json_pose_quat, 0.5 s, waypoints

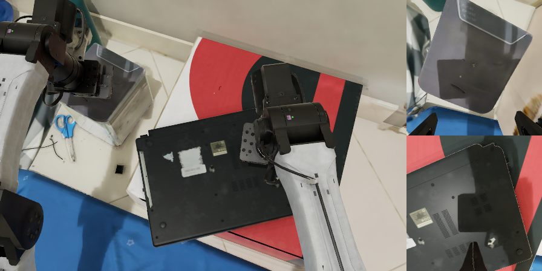R 415 -122 253, 21 -2 -98, 0 -100 2, 0. L 501 262 235, 24 1 -97, 8 -100 1, 93. Camera 177 -38 905, 36 6 -93, 16 -99 0
{"right": {"position": [0.415, -0.122, 0.253], "rotation": [0.010, 0.994, 0.002, 0.107], "gripper": 0.000}, "left": {"position": [0.501, 0.262, 0.235], "rotation": [0.001, -0.992, -0.041, -0.120], "gripper": 0.093}}

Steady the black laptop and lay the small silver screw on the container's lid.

{"right": {"position": [0.409, -0.126, 0.279], "rotation": [0.003, 0.992, 0.002, 0.124]}, "left": {"position": [0.493, 0.264, 0.278], "rotation": [0.000, -0.986, -0.036, -0.162], "gripper": 0.094}}
